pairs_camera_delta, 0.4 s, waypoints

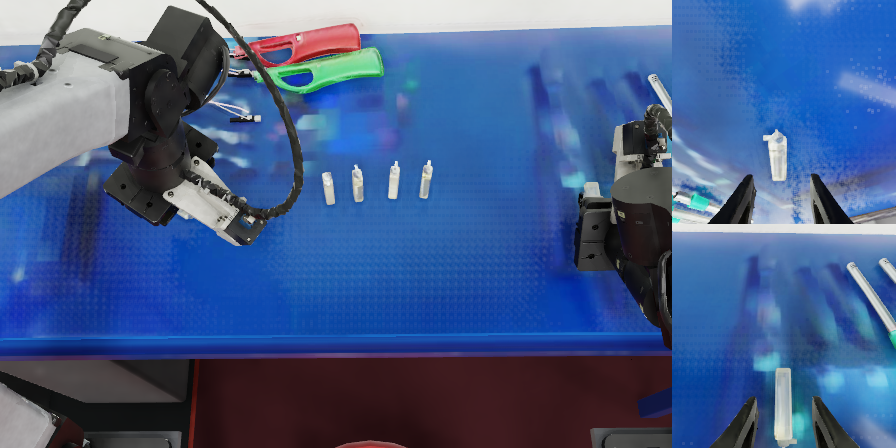R 284 -24 717, 4 -45 89, 100 -3 -6, 41. L -177 -29 737, -11 31 94, -54 78 -32, 41. Camera 702, -5 -39 -92

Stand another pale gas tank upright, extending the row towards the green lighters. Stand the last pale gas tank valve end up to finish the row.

R: position x=+0 y=+12 z=+28 rotation rx=+0.7 ry=-0.7 rz=+0.2 grip=-1 | L: position x=+4 y=+12 z=+30 rotation rx=+0.9 ry=-0.2 rz=-0.8 grip=+1
